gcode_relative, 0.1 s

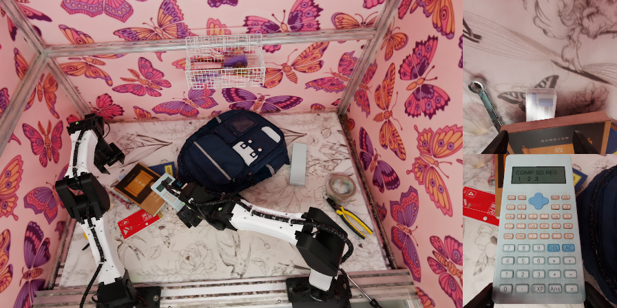R 258 97 142, 45 50 -74, 74 -68 0, 78. L 463 408 78, 0 0 -100, 68 -73 0, 58. Camera -96 -45 983, 54 -1 -84, -5 -100 -3

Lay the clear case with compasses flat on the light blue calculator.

T1 G91 G1 X0.3 Y0.1 Z0.3 A0.0 B0.0 C0.0 S60.0
T2 G91 G1 X0.2 Y0.0 Z-0.3 A0.0 B0.0 C0.0 S58.3
